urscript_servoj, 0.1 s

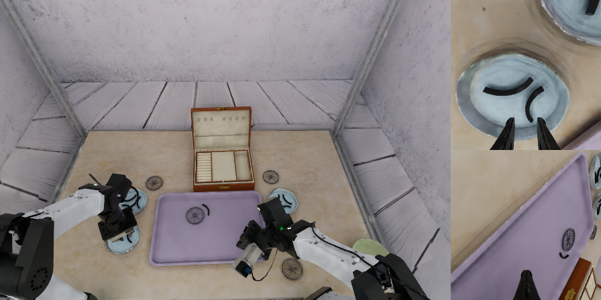R joints 29 71 29 -18 -28 -114, 200 -108 64, 16 62 -77, 45 64 62, 0. L joints -10 90 50 -50 1 -40, 244 261 34, 0 -1 -100, 51 -86 0, 24. Camera -120 -51 869, 66 -2 -75, -1 -100 1
servoj([0.4986, 1.2425, 0.5090, -0.3100, -0.4969, -1.9913]) # right
rq_move(255) # right
servoj([-0.1710, 1.5794, 0.8741, -0.8643, 0.0118, -0.6969]) # left
rq_move(189) # left

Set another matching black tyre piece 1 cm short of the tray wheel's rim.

servoj([-0.1753, 1.5895, 0.8712, -0.8519, 0.0048, -0.6949]) # left
rq_move(188) # left
